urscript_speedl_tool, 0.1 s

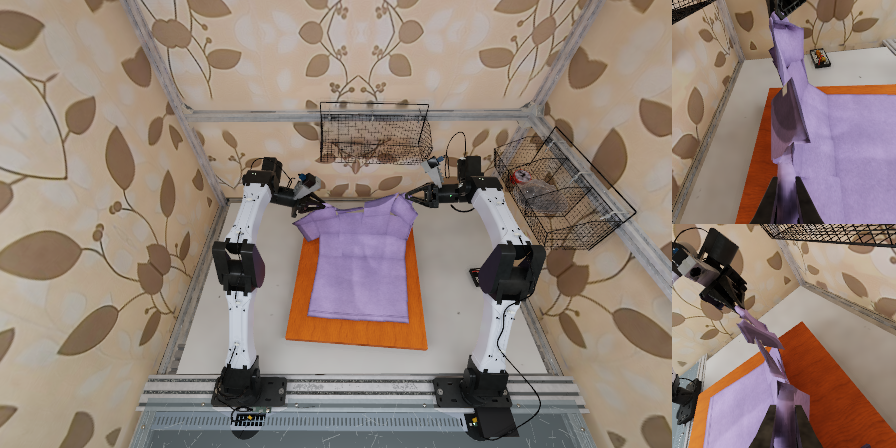R 226 625 622, -93 30 23, 36 51 78, 12. L -51 645 604, 92 39 7, 3 11 -99, 11. Camera 913, -1 78 63, 100 1 0

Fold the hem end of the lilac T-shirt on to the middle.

speedl(in_tool([-0.036, -0.081, 0.003, 0.43, 0.06, 0.63]), a=5) # right
rq_move(255) # right
speedl(in_tool([0.118, 0.061, -0.065, 0.06, -0.08, 0.20]), a=5) # left
rq_move(255) # left
